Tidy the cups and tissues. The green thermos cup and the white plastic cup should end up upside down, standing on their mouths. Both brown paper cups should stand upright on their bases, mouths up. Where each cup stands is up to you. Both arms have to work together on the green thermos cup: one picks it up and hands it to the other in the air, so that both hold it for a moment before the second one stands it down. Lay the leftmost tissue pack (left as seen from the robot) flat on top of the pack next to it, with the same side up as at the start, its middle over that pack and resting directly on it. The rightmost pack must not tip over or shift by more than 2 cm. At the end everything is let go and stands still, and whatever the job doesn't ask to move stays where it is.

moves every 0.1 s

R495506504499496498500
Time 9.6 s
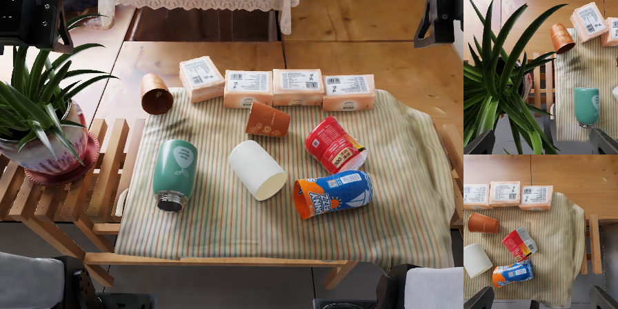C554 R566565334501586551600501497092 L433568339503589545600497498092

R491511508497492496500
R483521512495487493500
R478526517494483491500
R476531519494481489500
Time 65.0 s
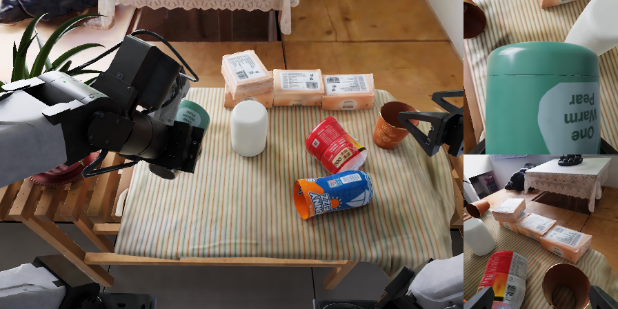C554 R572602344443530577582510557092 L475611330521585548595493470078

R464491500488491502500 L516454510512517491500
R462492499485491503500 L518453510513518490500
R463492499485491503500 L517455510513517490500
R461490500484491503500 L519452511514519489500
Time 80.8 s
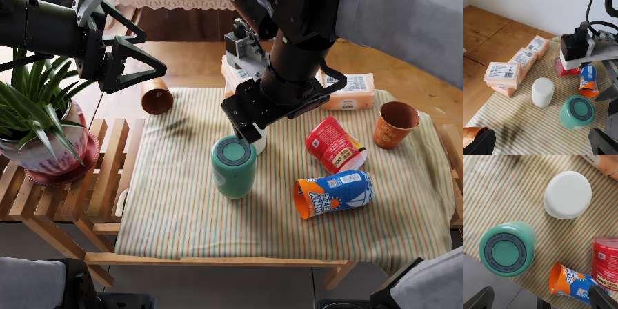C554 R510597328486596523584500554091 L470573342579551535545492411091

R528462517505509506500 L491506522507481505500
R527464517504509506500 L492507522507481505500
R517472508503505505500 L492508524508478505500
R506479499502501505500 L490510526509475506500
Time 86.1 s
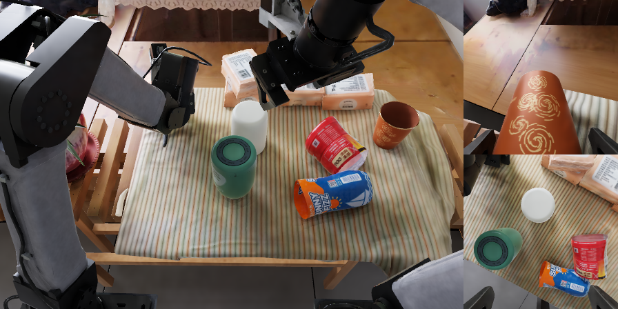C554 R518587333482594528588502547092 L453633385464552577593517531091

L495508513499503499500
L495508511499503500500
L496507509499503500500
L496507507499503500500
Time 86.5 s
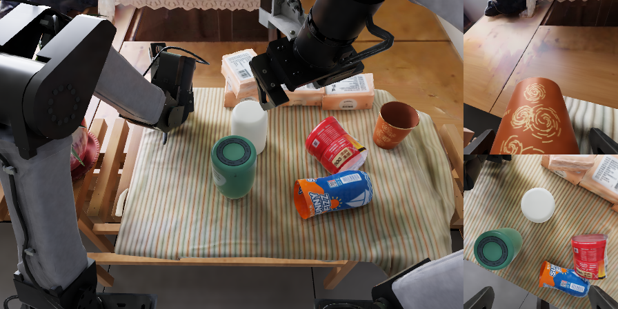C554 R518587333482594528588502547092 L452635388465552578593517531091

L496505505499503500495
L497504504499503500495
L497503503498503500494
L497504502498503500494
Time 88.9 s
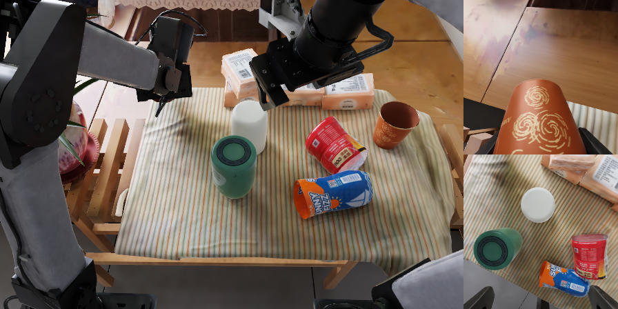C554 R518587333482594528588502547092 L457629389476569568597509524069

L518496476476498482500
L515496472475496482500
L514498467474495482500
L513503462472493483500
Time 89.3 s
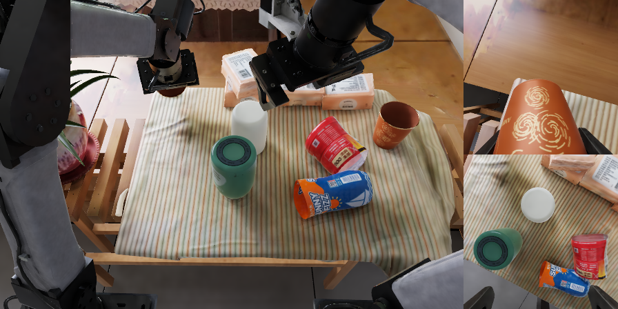C554 R518587333482594528588502547092 L463625387489583555597497525069

L512506459471492484500
L512506457470491485500
L512507454469491485500
L511505451468490486500
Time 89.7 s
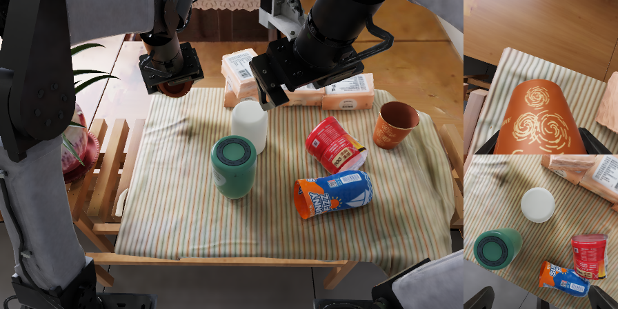C554 R518587333482594528588502547092 L467623381498592538594489531069

L511502450469489487500
L510499449469488488500
L510497449468487488500
L510495449468486489500
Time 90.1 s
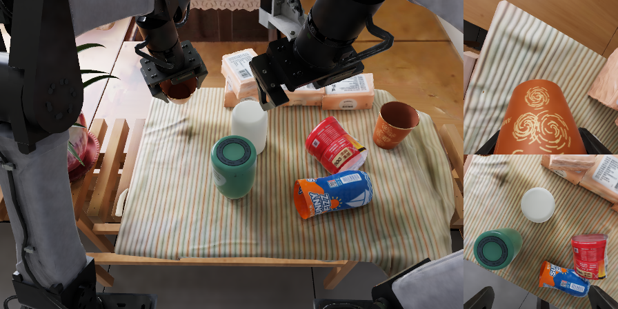C554 R518587333482594528588502547092 L472621373509598516589485544069

L510493448467485489500
L510491446467485490500
L510488446467485491500
L510487447467485491500
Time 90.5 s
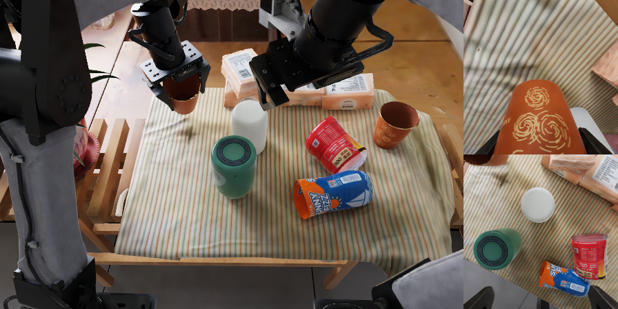C554 R518587333483594528588502547092 L475618365519598497581486557069

L510487448467484492500
L507496452470486493500
L504504456472488495500
L502514463477491496500
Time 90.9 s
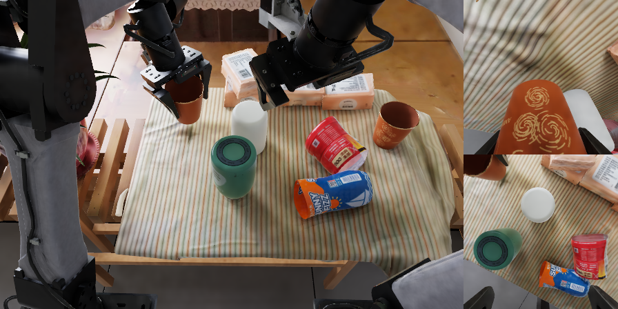C554 R518587333483594528588502547092 L477617359527595483574491566069

L501521468480493498500
L500522471482494499500
L500520476486496499500
L500517479489496499500
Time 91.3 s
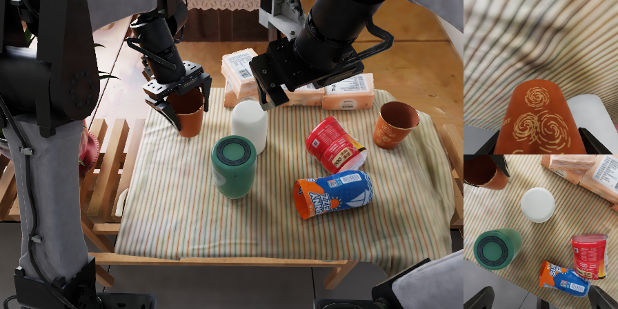C554 R518587333483594528588502547092 L477623356528593476572495569069

L500515479490497500500
L500513480490497500500
L500511481491497500500
L499512480490497500500
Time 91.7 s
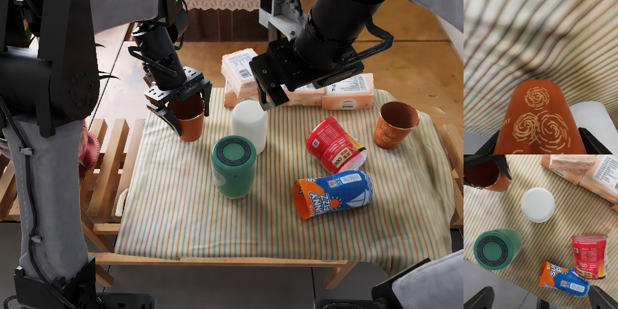C554 R518587333483594528588502547092 L477627356529593477572495569069

L499513478490497500500
L499510479490497500500
L499508479490497500500
L500504480490497500500
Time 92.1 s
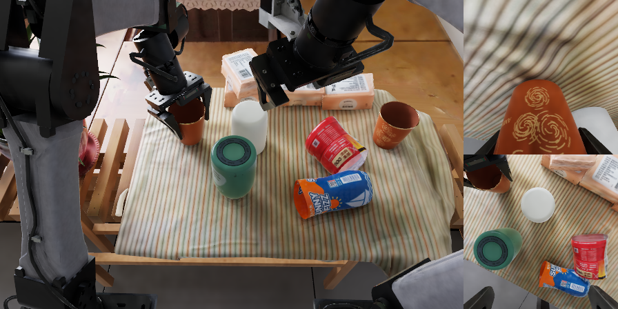C554 R518587333483594528588502547092 L477629356529593478572494569069

L499503479489497500500
L499503478489497500500
L499503478489498500500
L499502480490498500500
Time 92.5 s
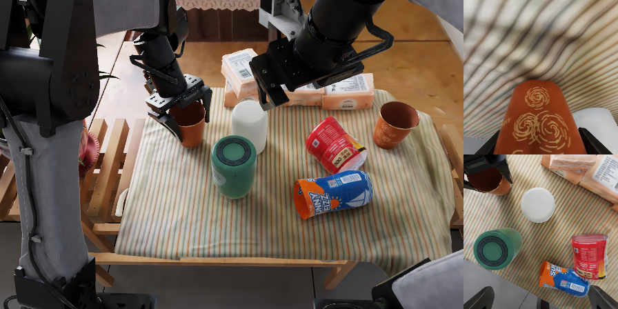C554 R518587333483594528588502547092 L478630354530592475571496570069

L499500484491499501500
L498499487493499501500
L498499491496499501500
L499498496
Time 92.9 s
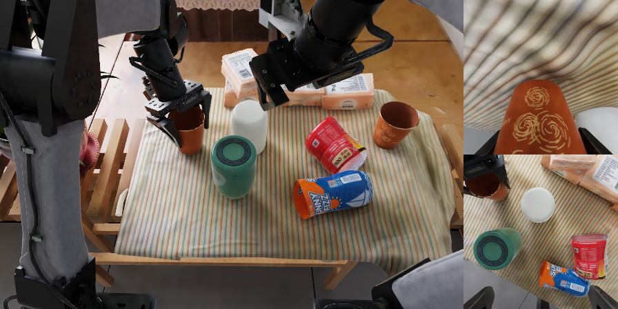C554 R518587333483594528588502547092 L477630351530591470570501571069

L499499498
L500498500
L500498501
L500498501
L500498502
L500498501
L500498501
L500498501
L500497502
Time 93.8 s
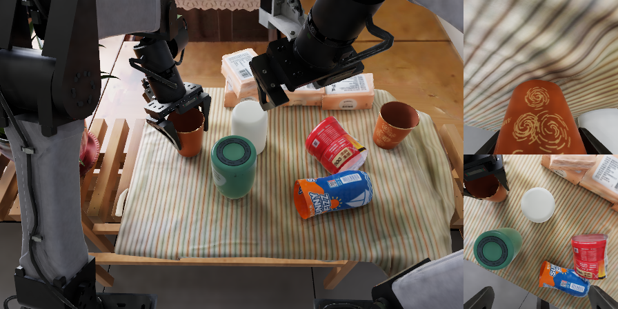C554 R518587333483594528588502547092 L477631350529590469570502572069

L501497502
L501497502
L500497502
L500497502
L501497502
L501498502
L500502501
L500506500
L500507500
L501506502
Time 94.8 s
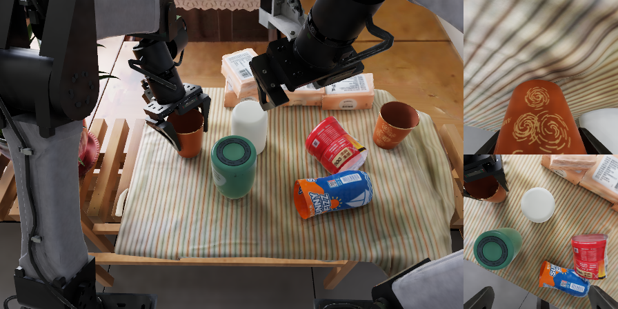C554 R518587333483594528588502547092 L477631349529590469570502572069

L501505503500500500523
L501505503500500500523
L501505503500500500514
L501505503
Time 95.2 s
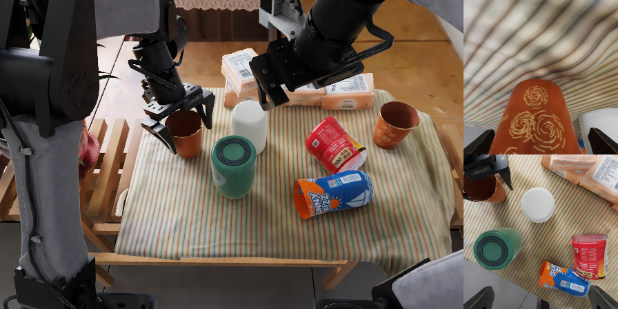C554 R518587333483594528588502547092 L477631349529590469570502572091

L501505503
L501505502
L498497503
L496490503
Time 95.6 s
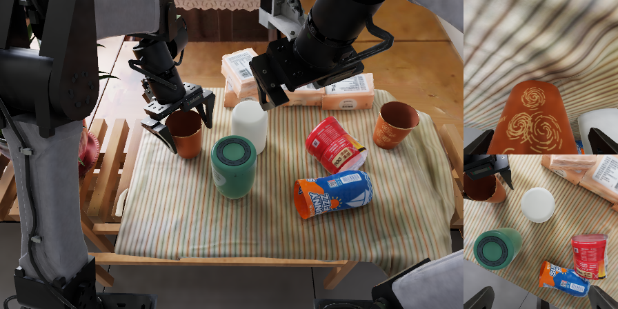C554 R518587333483594528588502547092 L477631350530591470570501572091

L494479504
L490471503
L487465501498501501500
L485461500498503501500
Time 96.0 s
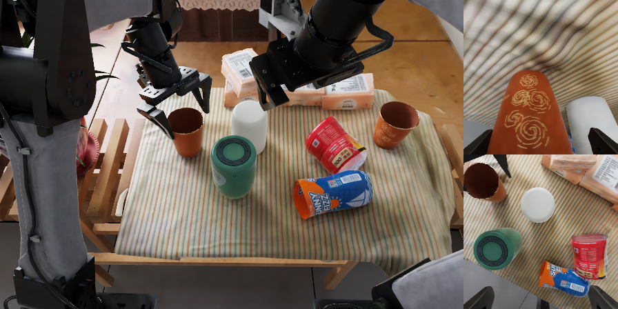C554 R518587333483594528588502547092 L476623354531591474568498573091

L482460499501506501500
L479460498503508501500
L474463494507511502500
L471461493511513502500
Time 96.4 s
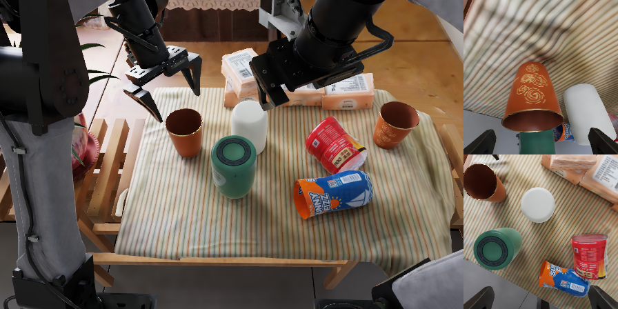C554 R518587333483594528588502547092 L471613357531592477571494570091

L469457492516516502500
L468455493519517502500
L468458492520518502500
L467463491519518502500
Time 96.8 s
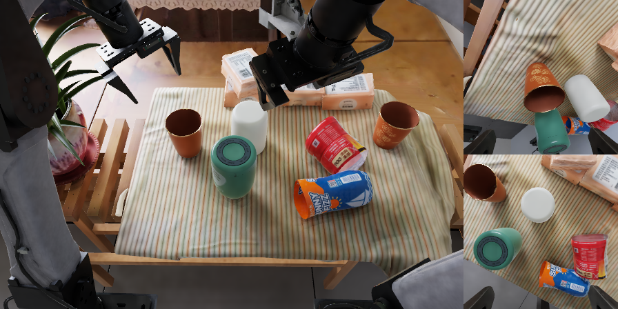C554 R518587333483594528588502547092 L463600357530595492579480559091

L476477491513514503500
L485489493507511503500
L493498494503508503500
L495501495501506502500
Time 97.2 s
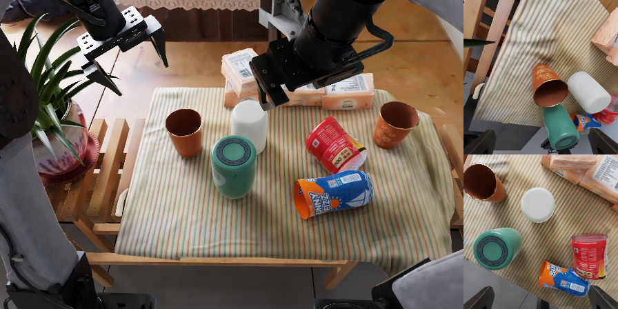C554 R518587333483594528588502547092 L459596356529596498583476551091

L495501495500504502500
L495499496501504502500
L496499496501503502500
L497498497
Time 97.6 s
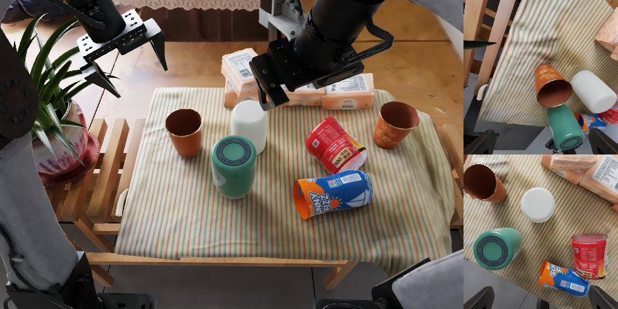C554 R518587333483594528588502547092 L459596355527596497585477548091

L498497498
L498497499
L499498499
hold
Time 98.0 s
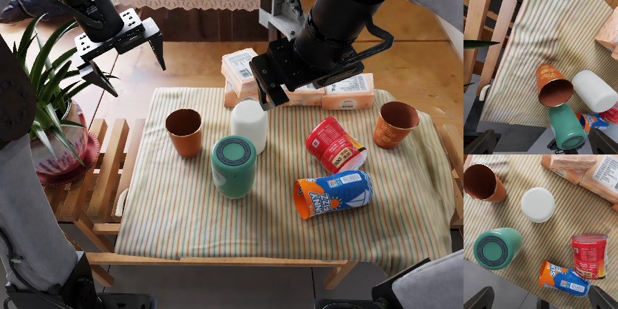C554 R518587333483594528588502547092 L458596355527596498585477547091

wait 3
L508497496
L515494493
L515494493
L518494492
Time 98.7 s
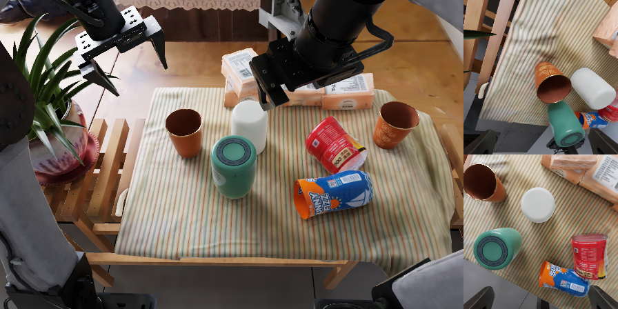C554 R518587333483594528588502547092 L460594353527596498585477547091

L519496492
L518498493
L517498494
L515498495
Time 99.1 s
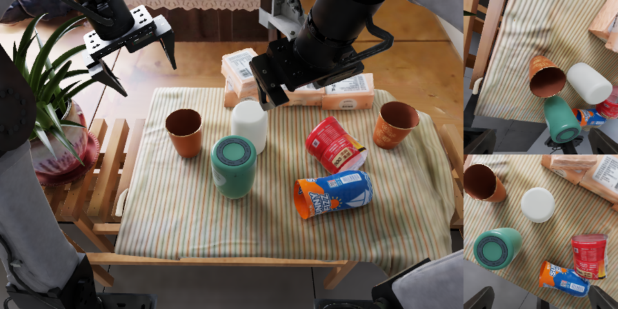C554 R518587333483594528588502547092 L464593352527596498586477546091

L514498495
L513498495
L513497495
L511498496
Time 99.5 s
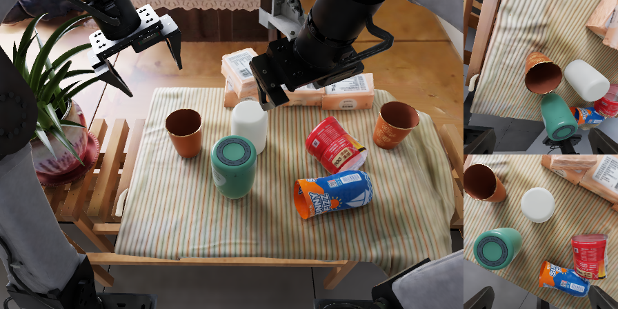C554 R518587333483594528588502547092 L466592351527596498585477547091

L509499497
L507500498
L506500499
L506500499
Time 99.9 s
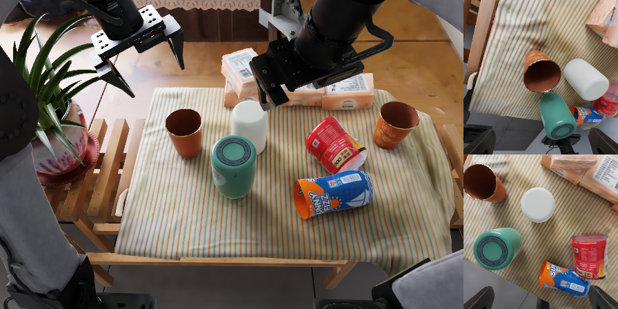C554 R518587333483594528588502547092 L467592350527596498585477547091

L505500499
L503500500
hold
hold
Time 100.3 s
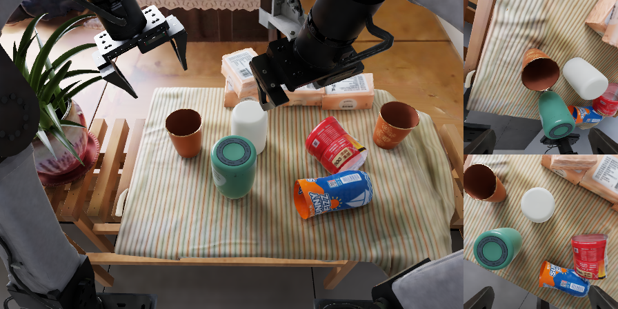C554 R518587333483594528588502547092 L468592350527596497585478548091

hold
hold
hold
hold
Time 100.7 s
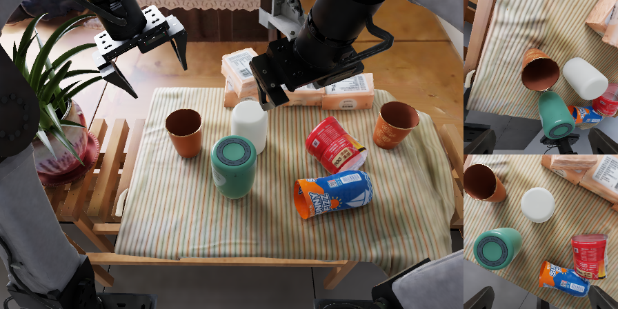C554 R518587333483594528588502547092 L468592350527596497585478548091

hold
hold
hold
hold
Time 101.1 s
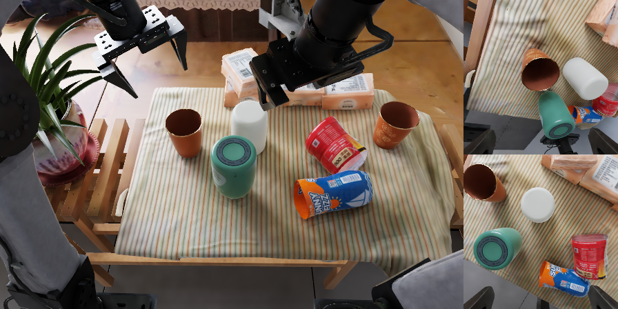C554 R518587333483594528588502547092 L468592350527596497585478548091

hold
hold
hold
hold
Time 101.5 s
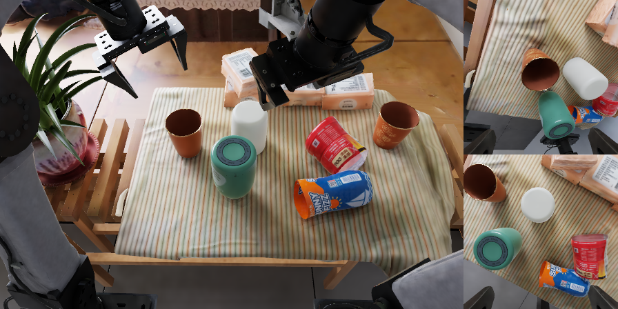C554 R518587333483594528588502547092 L468592350527596497585478548091

done
